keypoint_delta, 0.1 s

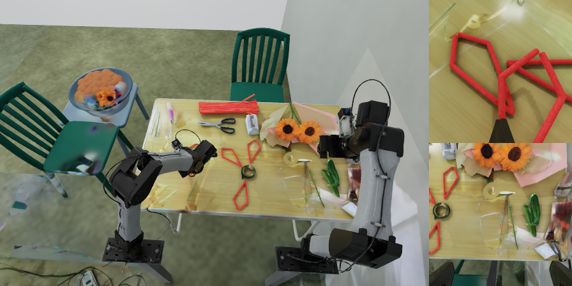R 378 668 438, 1 89 46, 100 0 -4, 92. L -137 943 550, -35 78 52, 80 -4 60, 2. Camera 985, 0 82 57, 100 1 0

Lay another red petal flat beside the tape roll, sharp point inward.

R500500500500500500500500500 L527458503526497512530498523
